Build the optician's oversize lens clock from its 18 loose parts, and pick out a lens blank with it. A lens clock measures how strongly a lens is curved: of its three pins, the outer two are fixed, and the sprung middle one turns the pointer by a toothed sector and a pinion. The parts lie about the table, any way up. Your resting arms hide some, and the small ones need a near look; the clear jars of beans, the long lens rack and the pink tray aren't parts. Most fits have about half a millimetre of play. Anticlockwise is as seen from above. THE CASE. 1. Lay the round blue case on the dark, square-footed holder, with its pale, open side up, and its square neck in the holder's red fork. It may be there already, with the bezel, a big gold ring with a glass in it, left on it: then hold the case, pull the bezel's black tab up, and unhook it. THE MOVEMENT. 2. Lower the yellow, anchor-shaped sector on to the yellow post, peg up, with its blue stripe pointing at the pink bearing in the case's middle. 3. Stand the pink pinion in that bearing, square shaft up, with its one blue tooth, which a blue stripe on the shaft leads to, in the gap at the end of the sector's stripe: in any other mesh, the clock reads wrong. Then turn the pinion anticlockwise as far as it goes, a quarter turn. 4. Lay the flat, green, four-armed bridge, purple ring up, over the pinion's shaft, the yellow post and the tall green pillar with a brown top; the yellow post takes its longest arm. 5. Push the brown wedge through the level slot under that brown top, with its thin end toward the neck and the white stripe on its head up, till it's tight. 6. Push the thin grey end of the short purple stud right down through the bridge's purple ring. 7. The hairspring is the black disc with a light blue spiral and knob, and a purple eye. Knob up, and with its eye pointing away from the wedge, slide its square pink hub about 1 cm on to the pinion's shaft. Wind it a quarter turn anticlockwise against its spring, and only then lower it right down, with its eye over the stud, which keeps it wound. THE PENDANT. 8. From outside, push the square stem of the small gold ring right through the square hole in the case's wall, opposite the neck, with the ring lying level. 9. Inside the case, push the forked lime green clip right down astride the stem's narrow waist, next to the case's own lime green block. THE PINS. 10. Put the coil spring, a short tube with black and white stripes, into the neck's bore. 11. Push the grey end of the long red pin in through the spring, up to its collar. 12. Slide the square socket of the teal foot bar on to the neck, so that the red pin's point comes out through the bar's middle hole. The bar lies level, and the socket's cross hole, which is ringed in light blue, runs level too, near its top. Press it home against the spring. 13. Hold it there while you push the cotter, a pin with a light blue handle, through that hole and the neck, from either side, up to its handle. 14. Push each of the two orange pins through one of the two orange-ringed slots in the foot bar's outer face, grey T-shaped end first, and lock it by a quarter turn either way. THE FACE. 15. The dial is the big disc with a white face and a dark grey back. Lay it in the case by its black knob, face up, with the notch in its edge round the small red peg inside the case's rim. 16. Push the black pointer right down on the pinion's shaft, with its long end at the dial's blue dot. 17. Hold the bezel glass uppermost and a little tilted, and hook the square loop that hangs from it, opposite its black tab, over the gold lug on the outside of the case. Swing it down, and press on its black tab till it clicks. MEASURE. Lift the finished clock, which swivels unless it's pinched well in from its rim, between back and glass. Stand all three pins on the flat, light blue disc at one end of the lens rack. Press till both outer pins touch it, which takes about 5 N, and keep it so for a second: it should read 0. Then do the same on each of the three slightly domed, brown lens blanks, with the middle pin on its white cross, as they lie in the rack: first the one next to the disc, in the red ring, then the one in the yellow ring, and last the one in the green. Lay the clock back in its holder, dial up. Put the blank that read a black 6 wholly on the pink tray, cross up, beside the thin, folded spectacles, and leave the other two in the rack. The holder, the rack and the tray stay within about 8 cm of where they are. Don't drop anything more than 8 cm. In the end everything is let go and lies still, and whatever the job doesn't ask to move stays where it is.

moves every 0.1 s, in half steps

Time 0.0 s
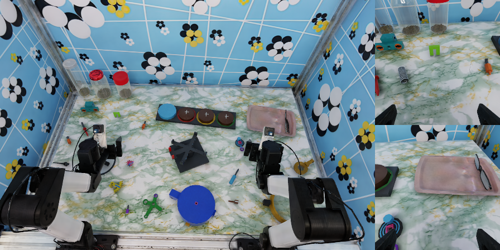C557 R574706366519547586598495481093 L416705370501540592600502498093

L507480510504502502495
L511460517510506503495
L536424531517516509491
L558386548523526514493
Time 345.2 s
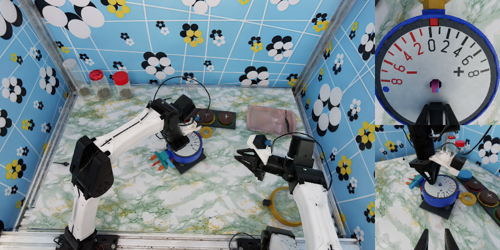C557 R537669333417533545548501588019 L489695355515598510558500418019

hold
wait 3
L498476498
L494456496
L482432503504492498500
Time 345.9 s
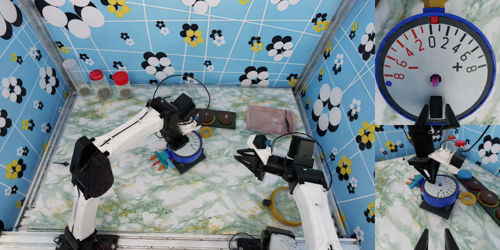C557 R537669333417533545548501588019 L489693354515598510558500419019

L471422510506484498500
L430436533512458499500
L394448556518436499500
L359468569520416500500
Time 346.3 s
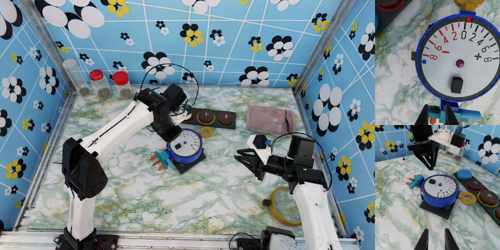C557 R537669333417533545548501588019 L479684359512598517573503432019

L347490574520404502500
L349506570524400502500
L351514566526400502500
L347516552528400502500
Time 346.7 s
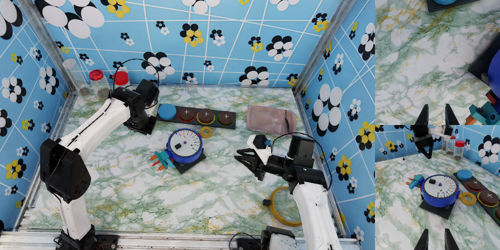C557 R537669333417533545548501588019 L453687368496597525596510476019

L345510548532398502500
L342512534534398503504
L341514524537398505500
L340518508537400507500
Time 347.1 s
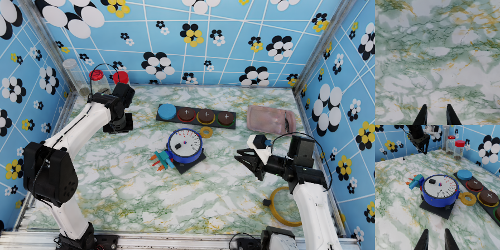C557 R537669333417533545548501588019 L428692370479593529595513527022

L339518498539400509500
L340520482539400511500
L341522472539402513500
L348524455539404515500
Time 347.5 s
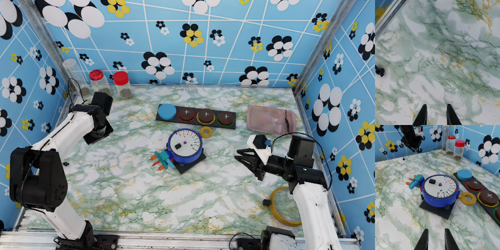C557 R537669333417533545548501588019 L403698365460588524569512571022

L351526445540404519500
L365530434538410521500
L374532427534414523500
L397534436528430522500
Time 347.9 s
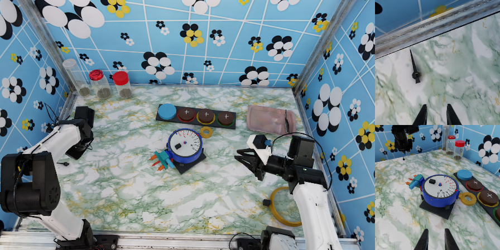C557 R537669333417533545548501588019 L383706352445582512530506595022

L416536448522446520500
L438530473517466517500
L451526490511480513500
L468516500507490510500
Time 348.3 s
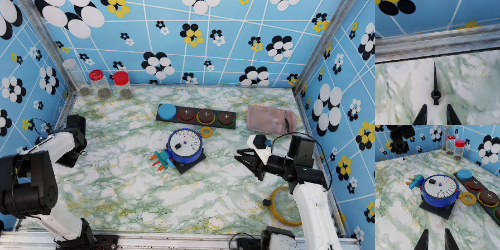C557 R537669333417533545548501588019 L374710347439579508512500599022

L478514502503496508500
L488512495498498506500
L489512493496498506500
L489510491496498506500
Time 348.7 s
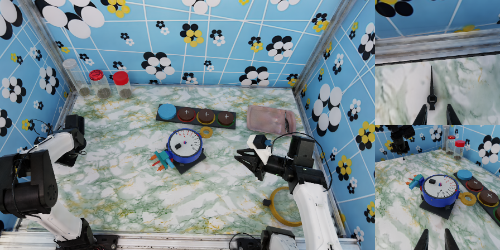C557 R537669333417533545548501588019 L373711348438578509512497599022

L491510489494498506500
L491510491494498504500
L494506494
L496502496
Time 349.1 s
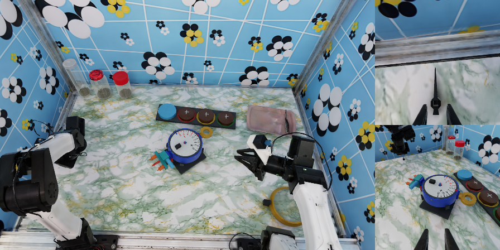C557 R537669333417533545548501588019 L372712347437577507510500599022

hold
hold
hold
hold
L490510501
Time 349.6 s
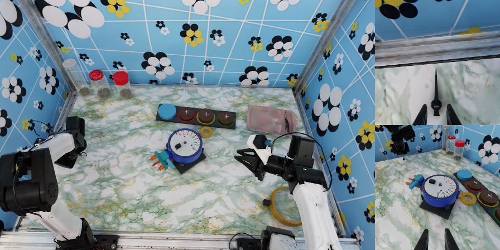C557 R537669333417533545548501588019 L372712347436577507510500599022

L482520499
L480522500
L482524503
L487520509
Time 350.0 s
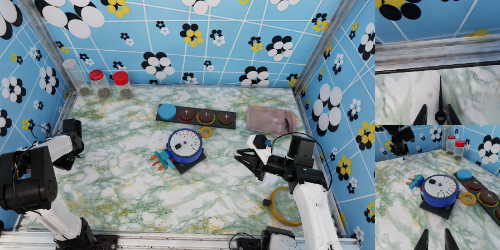C557 R537669333417533545548501588019 L368715346436576505509501600022

L489518511
L491518509
L493518509
L493518509
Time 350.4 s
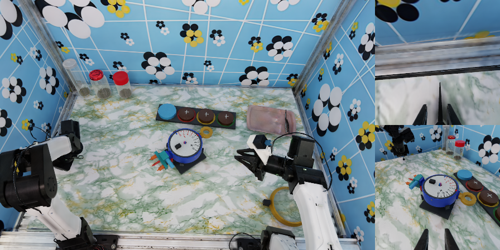C557 R537669333417533545548501588019 L366717346435576505509501600022

L493520509
L497516508
L501512508
L505508508
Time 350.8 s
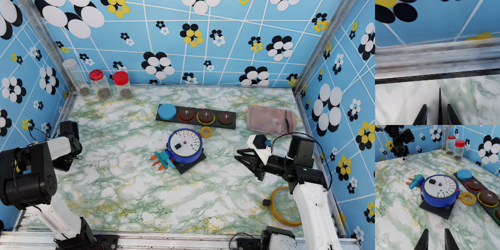C557 R537669333417533545548501588019 L365718346435576506509501600022

L505508508
L506508504
L504506504
L504504502
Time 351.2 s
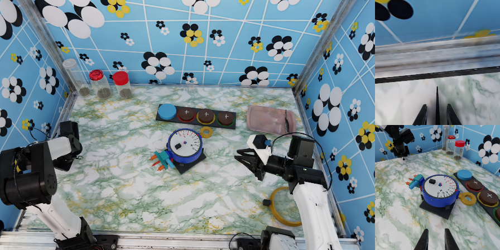C557 R537669333417533545548501588019 L365719347436577507510500599022

hold
hold
L500500500500498500477
L500498500500498500477
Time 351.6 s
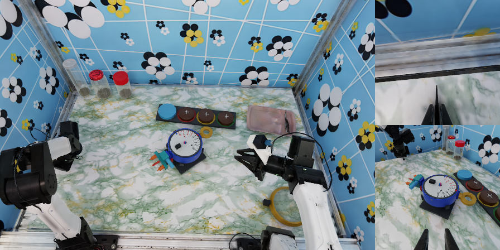C557 R537669333417533545548501588019 L365719347437577507511500599006

L500498500500498500492
hold
hold
hold
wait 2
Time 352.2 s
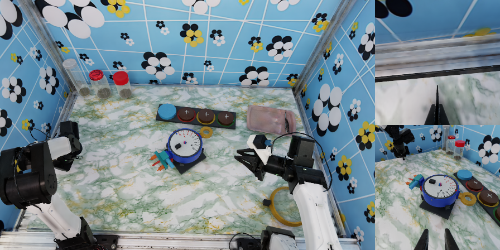C557 R537669333417533545548501588019 L365719347437577507510500599004

hold
hold
hold
R480510504488504505500 L500476502
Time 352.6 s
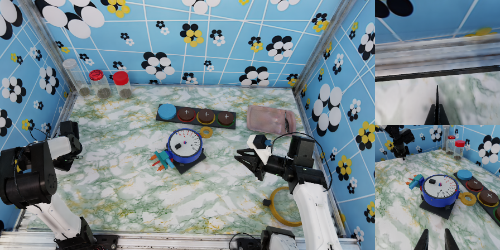C557 R537669334417533545548501587019 L365719347437577506510501600004

R462522505477508508500 L500456502
R424530506458518525506 L520438521512508497497
R400528510443530538506 L539426539524514494497
R394502506436536557505 L577430568539524487497
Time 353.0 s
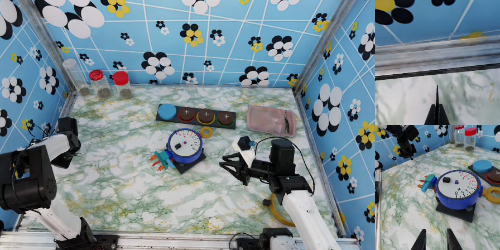C557 R523677330414535538547526584024 L368713349438578510513497599004

R402468509437544571500 L607442594551534480497
R418438500440542581500 L632452602556542474497
R425418488441536591500 L642454602562544469497
R442404476441528595500 L649450589562546467497
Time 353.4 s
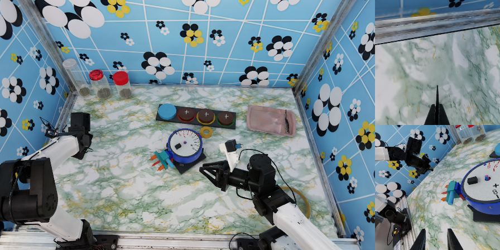C557 R508675323410520538541566563025 L387707362453579539531473591004

R455398467441520597500 L655440584562548465497
R468402470447514590500 L660428576561548463497
R472406474454508582500 L664418568561550461497
R476422496469508561500 L666412552559552459497
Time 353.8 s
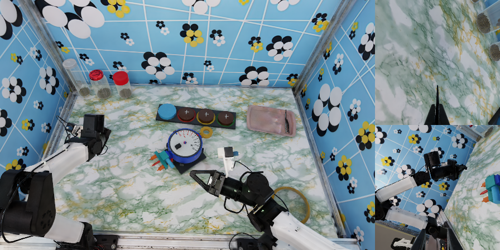C557 R501667316407500537516589542025 L408702370475574563543450576004

R477434512483508543500 L667406537559554459497
R489452519492510529500 L668400521557556458497
R497456516502510520500 L667394507555556458497
R505452510507510517500 L666388491555558458497
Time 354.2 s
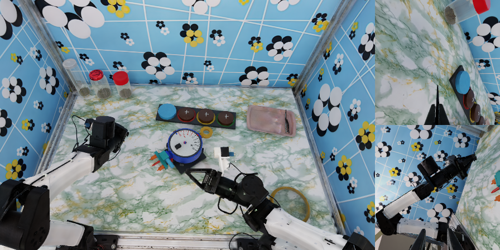C557 R497666317408494539506595530025 L435692372510559580548427548004

R505450508511508517500 L663384478555558458497
R504456506509506513500 L655382460553560458497
R504462506509506511500 L650378446553562456497
R502468504507504510500 L643376429551562456497
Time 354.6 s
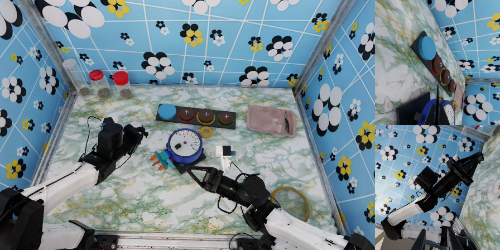C557 R497662318409489541502595532025 L458682366542541581544413522004

R502476502507502508500 L638374415551564456497
R500488502 L627374398551564456497
L616374387551566454497
L599378374549564454497
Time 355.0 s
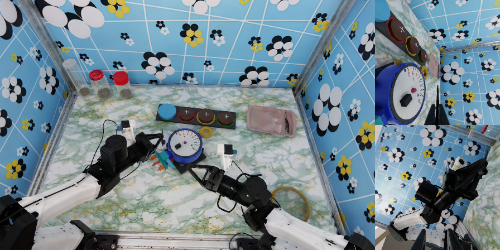C557 R498659318410484541499594535025 L477672352570520569530405497004

R498506500 L586380367549564454497
R500506500 L565388373545558458497
R500504500 L549398382543552463497
R500504500 L529414406538540467497
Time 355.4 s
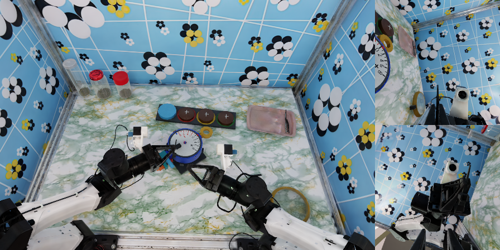C557 R498659318410484541500594535025 L488664336587501550513403480004

R500504500 L518430420534532471497
R500504500 L508442443526522478497
R500504500 L501448460523514482497
R500504500 L498454470519510485497
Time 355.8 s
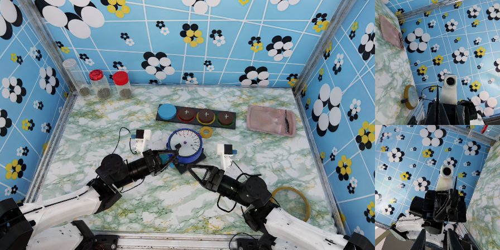C557 R498659318410485541500594535025 L490661331590494543506404474004

R500504500 L498458474519508487497
L498460474517508487497
L496464474517508487497
L496466478515508489497
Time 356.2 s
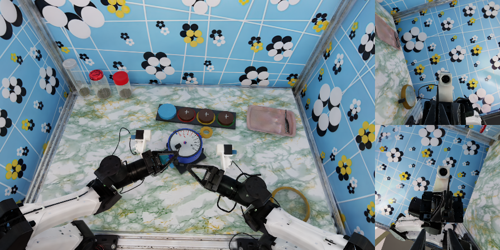C557 R497660318410485541500594534025 L490659329591491541503404471004

L497470484513504491497
L497476492510502493497
L498488496506500498497
hold
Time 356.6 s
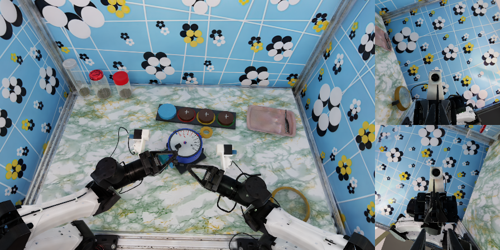C557 R497660318410485541500594534025 L489655327591485538498406466004

L500504502
L500506502
L500506504
L500506502
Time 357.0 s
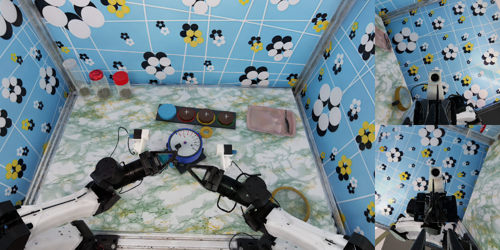C557 R497660318410485541500594534025 L489655327591485538499406465004

L500506502
L500506502
L500506502
L500506502
L500504502
L500504502
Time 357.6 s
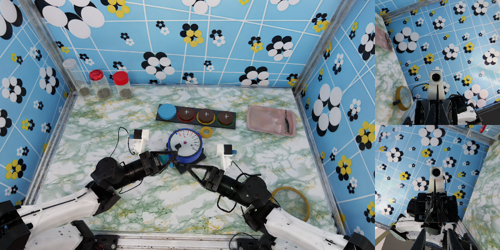C557 R497660318410485541500594534025 L489655327591485538499406466004

hold
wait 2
R490496505
R479492510
R471492514502502498500
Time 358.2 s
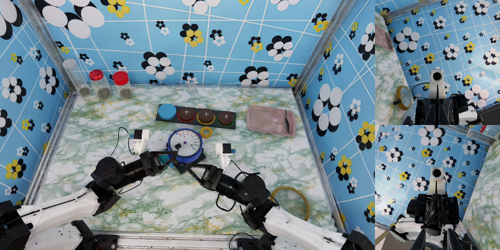C557 R496659319410486540500594533025 L490656327591486538500406466004

R471490512
R481490509
R485490511504504502500
R485492511504504502500
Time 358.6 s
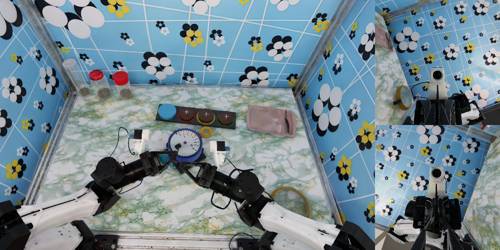C557 R493659319409487540501594533025 L490656327591486538500406466004

R487492511504504502500
R487490509506504502500
R487488509506504502500
R489490509506504502500
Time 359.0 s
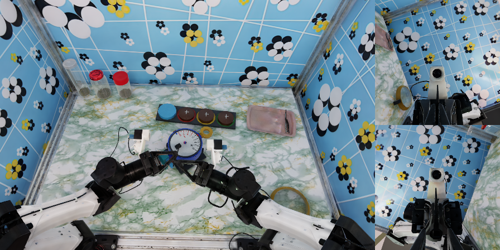C557 R490658321409487540501594533025 L490656327591486538500406466004

R492494507504504502500
R496496504504504502500
R498496502
R498496502
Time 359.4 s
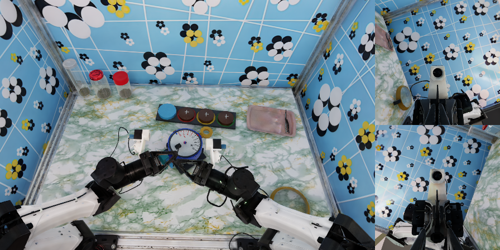C557 R490658321409486540501594533025 L490656327591486538500406466004

R498496502
hold
hold
R500500502502502500475
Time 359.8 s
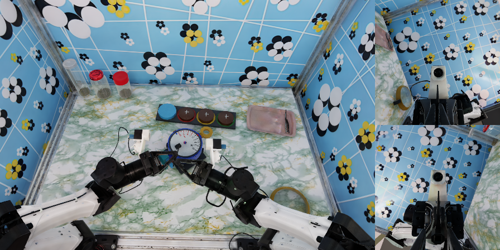C557 R489658321410486541501594535020 L490656327591486538499406466004

R500500502502500500475
R500498500500500500487
R500500500500500500487
R500500500500500500487
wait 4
L500500500500500500514
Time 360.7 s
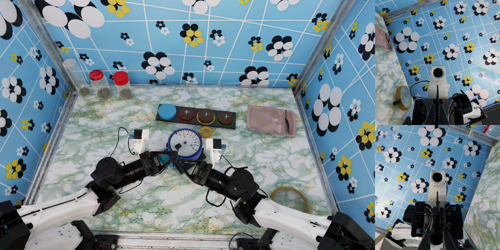C557 R489658322410486541501594535014 L489656327591486538499406466005

L500500500500500500512
L500500500500500500509
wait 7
L481502493
L463506485
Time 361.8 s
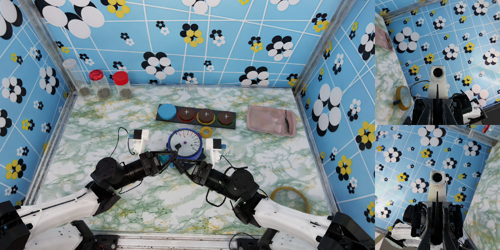C557 R489658322410486541501594535014 L489656327591485539499406466015

L447514484507498508500
L437522489513498517500
R487504519501502490490 L447538514529494540500
R475508540500506480490 L458556531543494559500
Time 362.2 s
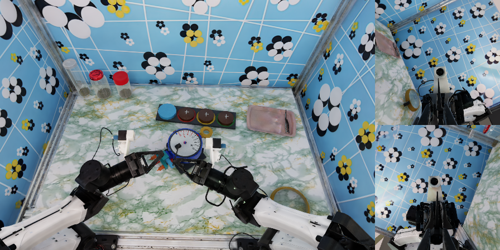C557 R488657323410486541502593536014 L478657328589488543509410457015

R454524578502512454490 L461570541550496574500
R442548607501518432490 L457564543558500580500
R446578628501518408490 L446552534565508583500
R458606636498518392490 L440550525565514585500
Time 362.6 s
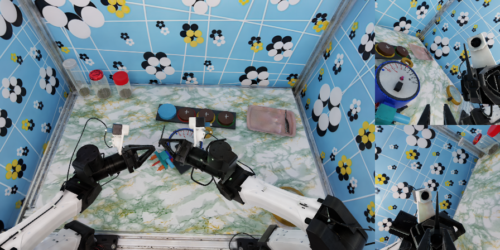C557 R477653339412505547527588540014 L469665337587510549543434438015

R483630622495510380490 L430544507565522583500
R504642604492502374490 L423538494566530579500
R532646576486490371490 L428526477561534570500
R554642556482482371490 L439516467557538560500
